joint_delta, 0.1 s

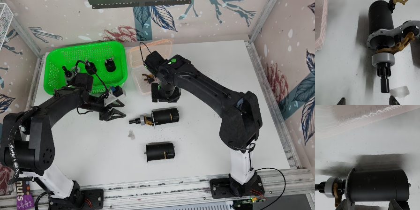R joints 37 116 104 -69 -1 38, 341 -48 123, 9 12 -99, -2 -99 -12, 48. L joints -9 105 65 -38 49 64, 329 122 86, 0 -77 -64, -98 -13 16, 50. Camera -43 -7 847, 45 -3 -89, -8 -100 -1

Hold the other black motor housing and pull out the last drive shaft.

R507451454505479625501 L493521491452528506501
